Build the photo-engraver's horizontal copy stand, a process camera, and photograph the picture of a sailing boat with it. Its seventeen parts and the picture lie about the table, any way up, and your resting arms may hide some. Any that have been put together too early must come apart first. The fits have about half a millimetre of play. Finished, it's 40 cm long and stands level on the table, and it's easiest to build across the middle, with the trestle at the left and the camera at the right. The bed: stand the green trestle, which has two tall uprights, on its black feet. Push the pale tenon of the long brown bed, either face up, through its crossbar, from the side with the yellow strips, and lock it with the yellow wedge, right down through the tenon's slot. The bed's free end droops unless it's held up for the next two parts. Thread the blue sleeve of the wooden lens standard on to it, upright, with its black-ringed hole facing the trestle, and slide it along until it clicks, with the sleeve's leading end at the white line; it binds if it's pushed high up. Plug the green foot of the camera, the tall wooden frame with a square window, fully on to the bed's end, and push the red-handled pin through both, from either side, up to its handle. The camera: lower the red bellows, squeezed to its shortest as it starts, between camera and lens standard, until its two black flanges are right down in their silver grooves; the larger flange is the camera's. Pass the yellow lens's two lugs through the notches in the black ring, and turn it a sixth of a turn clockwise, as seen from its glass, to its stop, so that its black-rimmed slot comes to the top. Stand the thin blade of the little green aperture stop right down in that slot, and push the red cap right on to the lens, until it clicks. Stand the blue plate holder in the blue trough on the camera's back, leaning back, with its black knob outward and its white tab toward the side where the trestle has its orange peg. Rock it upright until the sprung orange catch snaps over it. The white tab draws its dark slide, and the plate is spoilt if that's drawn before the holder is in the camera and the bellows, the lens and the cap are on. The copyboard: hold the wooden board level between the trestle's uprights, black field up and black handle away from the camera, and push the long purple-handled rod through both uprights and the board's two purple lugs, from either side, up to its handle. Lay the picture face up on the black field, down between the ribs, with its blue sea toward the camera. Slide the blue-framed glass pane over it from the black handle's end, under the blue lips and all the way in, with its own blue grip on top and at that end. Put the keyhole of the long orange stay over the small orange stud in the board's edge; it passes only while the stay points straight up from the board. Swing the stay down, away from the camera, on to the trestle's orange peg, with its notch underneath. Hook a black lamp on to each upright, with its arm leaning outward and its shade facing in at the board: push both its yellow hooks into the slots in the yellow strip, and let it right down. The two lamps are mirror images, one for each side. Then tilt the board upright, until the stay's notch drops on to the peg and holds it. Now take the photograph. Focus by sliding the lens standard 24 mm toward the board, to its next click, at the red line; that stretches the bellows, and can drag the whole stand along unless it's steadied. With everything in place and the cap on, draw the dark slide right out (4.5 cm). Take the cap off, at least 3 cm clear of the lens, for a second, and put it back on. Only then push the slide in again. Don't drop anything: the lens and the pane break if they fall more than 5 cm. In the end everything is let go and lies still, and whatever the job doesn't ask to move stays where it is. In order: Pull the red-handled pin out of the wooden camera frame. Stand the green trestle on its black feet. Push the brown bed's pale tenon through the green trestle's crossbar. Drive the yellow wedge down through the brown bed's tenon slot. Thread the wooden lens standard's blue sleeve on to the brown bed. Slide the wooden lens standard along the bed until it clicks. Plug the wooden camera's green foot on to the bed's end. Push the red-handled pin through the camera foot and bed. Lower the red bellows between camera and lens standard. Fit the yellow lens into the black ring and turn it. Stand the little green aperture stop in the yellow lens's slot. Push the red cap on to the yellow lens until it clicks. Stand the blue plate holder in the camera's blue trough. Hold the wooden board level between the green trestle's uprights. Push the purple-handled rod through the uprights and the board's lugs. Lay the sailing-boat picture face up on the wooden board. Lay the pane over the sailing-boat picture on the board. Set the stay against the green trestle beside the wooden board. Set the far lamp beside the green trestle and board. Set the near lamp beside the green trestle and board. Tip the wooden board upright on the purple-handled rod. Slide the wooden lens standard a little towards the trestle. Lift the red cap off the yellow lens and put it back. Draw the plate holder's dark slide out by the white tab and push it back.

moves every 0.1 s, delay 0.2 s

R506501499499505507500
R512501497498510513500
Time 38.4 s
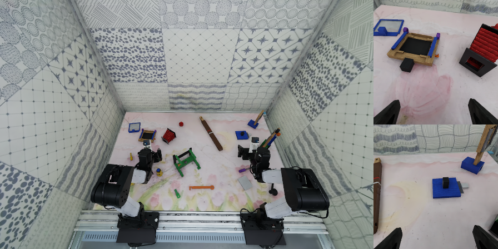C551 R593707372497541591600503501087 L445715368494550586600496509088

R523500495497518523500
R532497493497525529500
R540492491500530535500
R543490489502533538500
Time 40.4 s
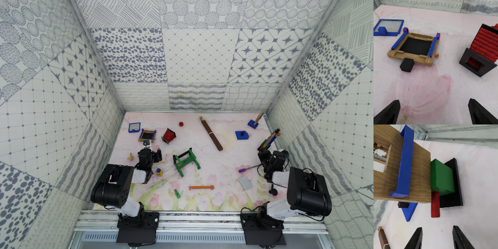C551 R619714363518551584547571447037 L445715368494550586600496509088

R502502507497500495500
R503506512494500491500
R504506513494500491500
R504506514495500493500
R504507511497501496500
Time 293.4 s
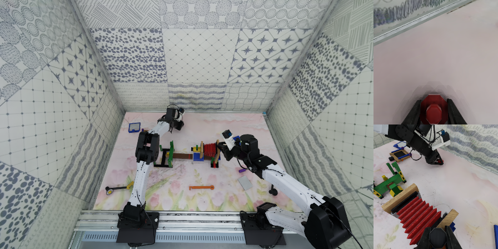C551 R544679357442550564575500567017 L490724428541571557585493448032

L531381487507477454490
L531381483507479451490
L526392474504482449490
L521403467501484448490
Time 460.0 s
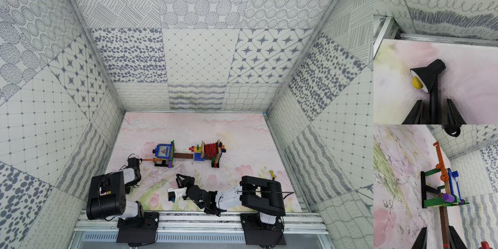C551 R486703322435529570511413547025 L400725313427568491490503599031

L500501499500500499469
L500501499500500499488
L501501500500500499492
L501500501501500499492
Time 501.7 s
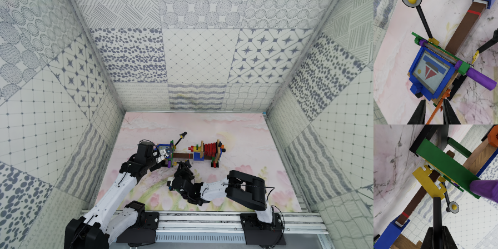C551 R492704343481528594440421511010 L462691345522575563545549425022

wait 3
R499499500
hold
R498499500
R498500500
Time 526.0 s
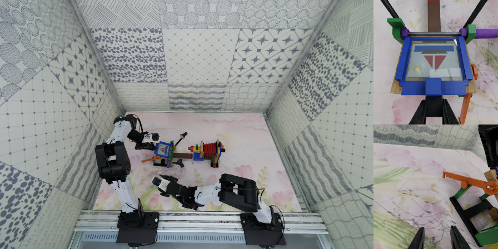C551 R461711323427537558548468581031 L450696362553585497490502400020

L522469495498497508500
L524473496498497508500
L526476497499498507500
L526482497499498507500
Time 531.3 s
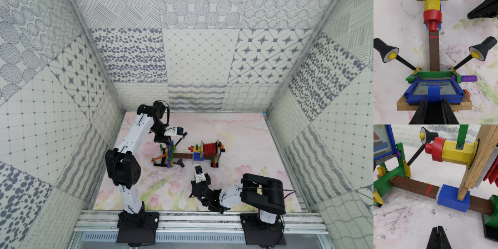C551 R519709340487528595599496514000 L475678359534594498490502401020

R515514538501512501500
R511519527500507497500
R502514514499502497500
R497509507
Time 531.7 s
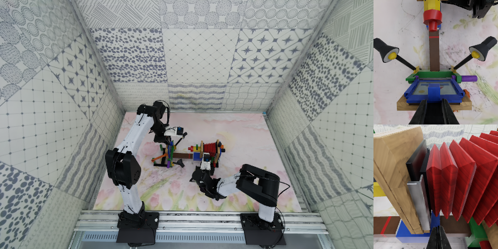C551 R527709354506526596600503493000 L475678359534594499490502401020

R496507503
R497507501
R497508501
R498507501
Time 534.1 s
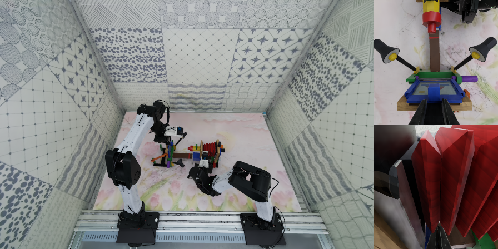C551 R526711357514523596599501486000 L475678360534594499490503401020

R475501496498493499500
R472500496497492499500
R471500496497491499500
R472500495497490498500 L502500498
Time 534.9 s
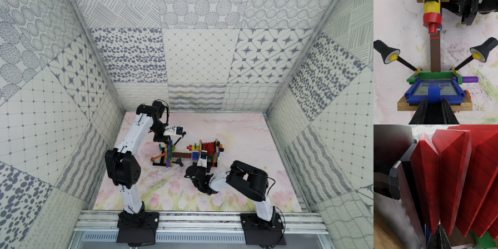C551 R525711358517522596598502482000 L474678360534594500490504401020

R473500494497488498500 L503500497
R473500494497488498500 L503500497
R473500494497488498500 L503500497
R473500494496488498500 L503500497
R473500494496488498500 L503500497
R480500493496488498500 L503500497
R486500493497488498500 L503500497
R486501493496488498500 L503500497
R490500493496489498500 L503500497
R494500493496490499500 L503500497
R496500494496490499500 L503500497
R498499495497492499500 L503500497
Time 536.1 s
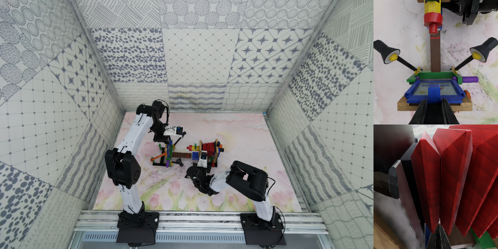C551 R525711357515523596599501485000 L474678360534594500490504401020

R498499496498493500500 L503500497
R498499496498495500500 L503500497
R498500496503498501500 L503500497
R498501496508501502500 L503500497
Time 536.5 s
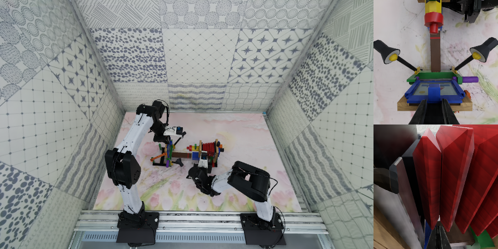C551 R525711356511524596599500489000 L475678360534594500490504401020

R498503495512504503500 L502500497
R499504494515506503500 L502500497
R499504494512505503500 L502500497
R499505495510503502500 L502500497
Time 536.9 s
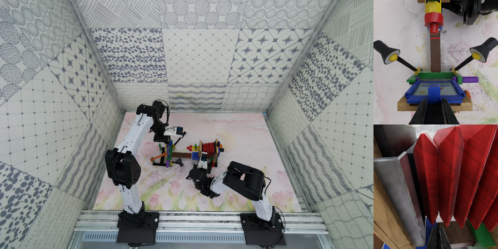C551 R525711356516513598599505484000 L475678360534594500490504401020

R499505495505500500500 L502500497
R499506496 L501500497
R498506496499497497500 L501500498
R498507496498498496500 L501501498
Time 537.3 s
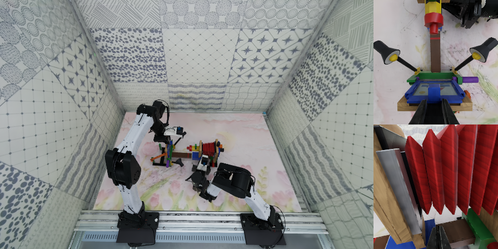C551 R525711356520505598597510479000 L475678360534594500490504401020

R498507496498498497500 L500500498
R498507496498498497500 L500500498
R499507497498498497500 L500501498
R500506498499498497500 L500501498
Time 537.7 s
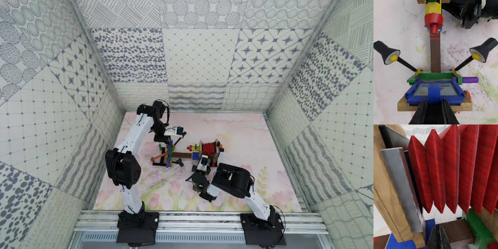C551 R525711356520504598597509480000 L475678360534594500490504401020

R500506498499498498500 L500500498
R500506498499498498500 L500501498
R500506498499498498500 L500501498
R500506499498499498500 L500500498
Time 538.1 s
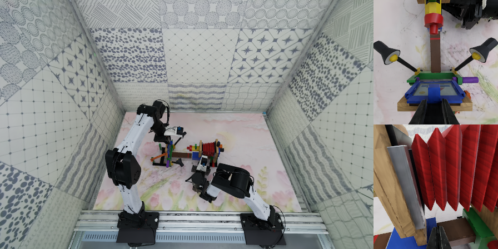C551 R525711355519504598598509480000 L475678360534594500490504401020

R500505499499499498500 L500500498
R500505499 L500500498
R500505499499499497500 L500500498
R500504499498498497500 L500501498
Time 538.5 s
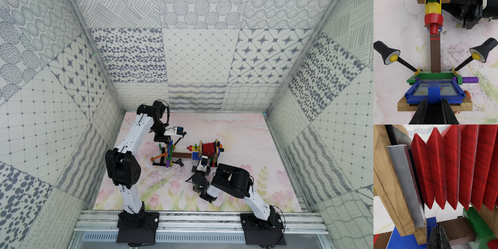C551 R525711355519504598598510481000 L475678360534594500490504401020

R499503498497497497500 L500500498
R497501498497497498500 L500501498
R495500498498498498500 L500501498
R493499499 L500500498
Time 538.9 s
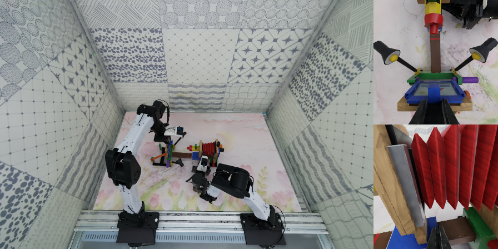C551 R525711355518505598598510482000 L475678360534594500490504401020

R490497499 L500500498
R488497500 L500500498
R486497501 L500500498
R486496501 L500500498
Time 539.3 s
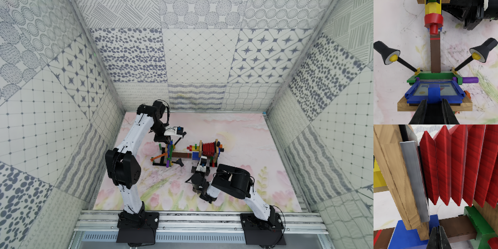C551 R523711354518505598598507482000 L475678360534594500490504401020

R486496502 L500500498
R484496502501499503500 L500501498
R481496503501498504500 L500501498
R482497503501497505500 L500500498
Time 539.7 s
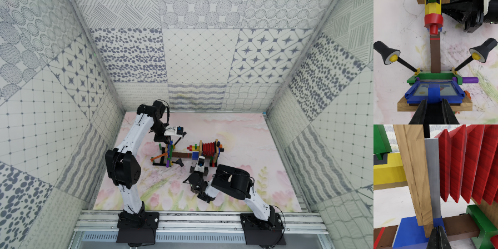C551 R522711354521505598598504479000 L475678360534594500490504401020

R480496503500495505500 L500500498
R478496503500493505500 L500500498
R477496503501493505500 L499501498
R476496503501492506500 L499500498
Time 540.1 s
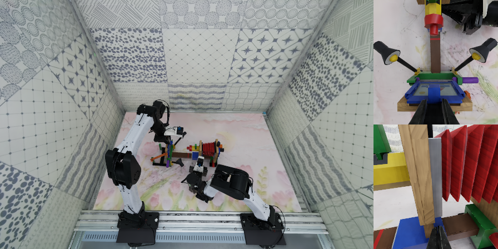C551 R522711354524505597597504476000 L475678360534594500490504401020

R476496503500492506500 L500500498
R476496503500491505500 L500500498
R476496503500490505500 L500501498
R476496503500490506500 L500501498
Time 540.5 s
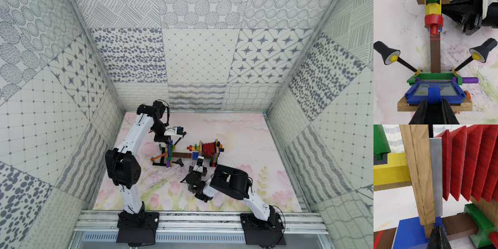C551 R522711354526504596596504474000 L475678360534594500490504401020

R476496503500490506500 L500500498
R476496504500490506500 L500500498
R476496504500490506500 L499500498
R476496503500490505500 L499501498
R476496503500490505500 L500501498
R476496503500490505500 L500500498
R476495503500490505500 L499501498
R476494503500490505500 L499501498
R476493502500490505500 L499500498
R477492502500490505500 L500500498
R477492502500490505500 L500500498
R477491502500490505500 L499500498
R477491502500490505500 L499500498
R477491502500490505500 L499500498
R477491502500490505500 L499500498
R477491502500490505500 L499500498
R477491502500490505500 L500500498
R477491502500490505500 L500500498
R477491502500490505500 L499500498
R477491502500490505500 L499500498
R477491502500490505500 L500501498
R477491502500490505500 L500500498
R476491502500490506500 L499500498
R476492503501489507500 L499500498
R475492503501489507500 L499501498
R474492503501489508500 L499500498
R474492504501488508500 L499501498
R473492504501488508500 L500500498
R473492504501488508500 L500501498
R472493504502488509500 L499500498
R472493504502488509500 L499501498
R472492504501488509500 L499501498
R472492504501488508500 L499500498
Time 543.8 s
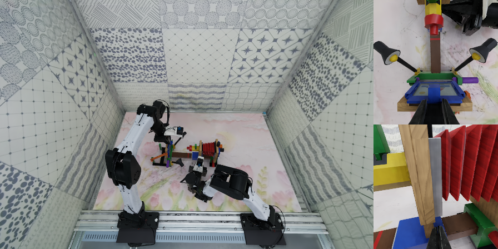C551 R522711354526504596596506474000 L475678360534594500490504401020

R472492504501488507500 L499501498
R473492504501488507500 L499500498
R472493504501488507500 L499501498
R472492504501488507500 L499500498
R472492504501488507500 L499500498
R472492504501488507500 L499501498
R472492504501488507500 L499501498
R471492504500484503500 L499501498
R469491505500481499500 L499500498
R468492504499478495500 L499500498
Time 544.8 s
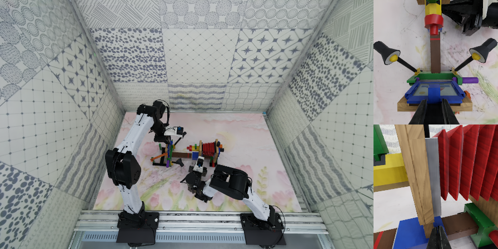C551 R522711354526504596596505474000 L475678360534594500490504401020

R468492504498475492500 L499501498
R470493504497474490500 L499501498
R472493504497474487500 L499500498
R473493504497474485500 L499500498
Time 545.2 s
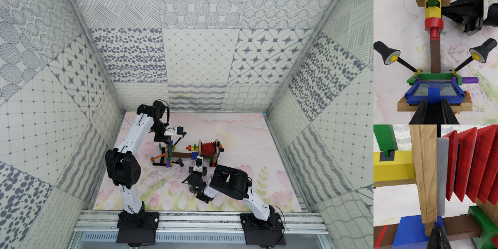C551 R521711354517505598598497483000 L475678360534594500490504401020

R473494503496474485500 L499500498
R474495503496474485500 L499500498
R474495503496475486500 L499500498
R476495503497477488500 L499501498
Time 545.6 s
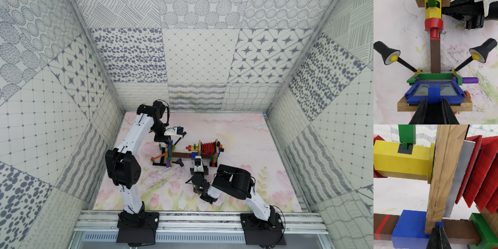C551 R521711354506507600598481495000 L475678360534594500490504401020

R477495503497479490500 L499500498
R477494503498483495500 L499500498
R478494503498486499500 L499501498
R485494503499491501500 L499501498
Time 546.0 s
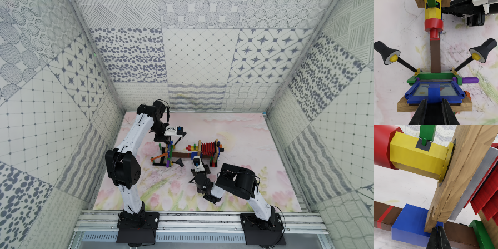C551 R518711354494510599595470509000 L475678360534594500490504401020

R490493503499495501500 L499501498
R494492504500497502500 L499501498
R495492504 L498501498
R496491505 L498500498
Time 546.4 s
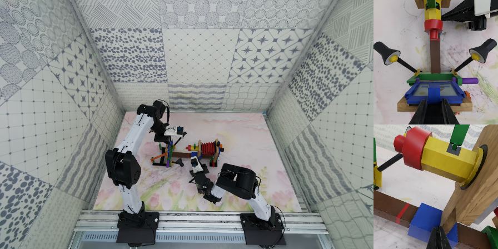C551 R515712354488512599594469515000 L476678360535594500490504401020

R498491505 L499500498
R499491505 L499500498
R499491505 L498501498
R500489505502501504500 L498501498
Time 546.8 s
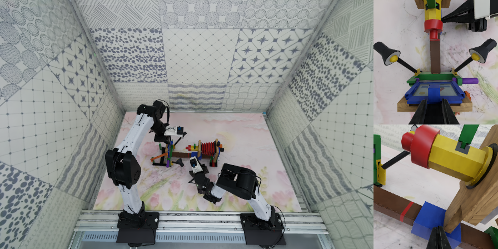C551 R514713354485514598592467519000 L476678360535594500490504401020

R501486505503503505500 L498501498
R502485505503503506500 L498501498
R502485505503503506500 L498500498
R501486504503503506500 L498500498
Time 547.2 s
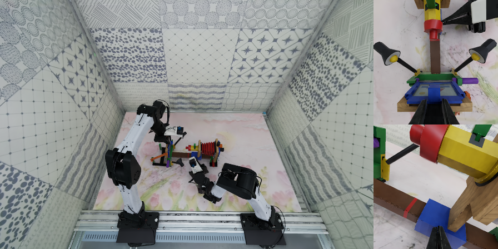C551 R514714354484516597591465521000 L476678360535594500490504401020

R501487504503503505500 L498501498
R501488504503503505500 L498501498
R502489503503503505500 L498501498
R502490502502502504500 L498500498
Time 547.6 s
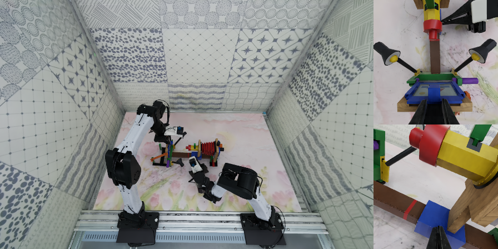C551 R514713354484515598592466520000 L476678360535594500490503401020

R502493502502502503500 L498501498
R500500497 L498501498
R498509493498498497500 L498501498
R499512493498498496500 L498501498
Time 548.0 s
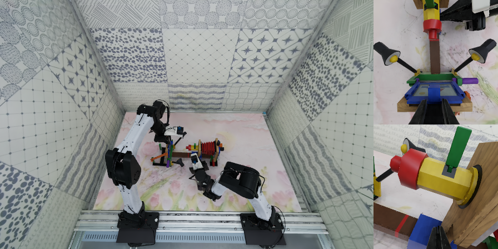C551 R515707357487510599595472515000 L476678360535594500490503401020

R499512493498498496500 L498501498
R499512494498498496500 L498501498
R500511496498498496500 L498501498
R500510498498499496500 L498500498
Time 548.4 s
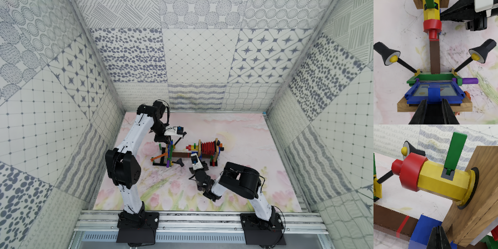C551 R515708356487510599595472515000 L476678360535594500490503401020

R500509499498499497500 L498501498
R499507499499499497500 L498500498
R499505499 L498501498
R499503499 L498500498
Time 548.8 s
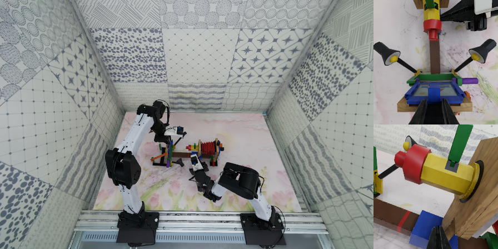C551 R515710355487511598594470516000 L476678360535594500490503401020

L498501498
L498501498
L498501498
R500498496501497494500 L498500498
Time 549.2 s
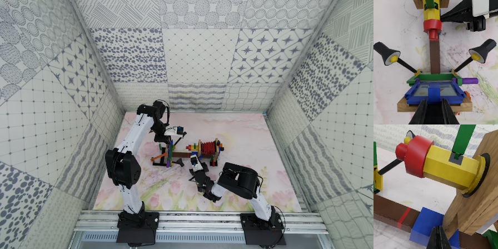C551 R515710355487512598594469516000 L476678360535594500490503401020

R501498491502496488500 L498500498
R505496489502495486500 L498501498
R507492490503494487500 L498501498
R512488495504495491500 L498501498
R514483500504496495500 L498500498
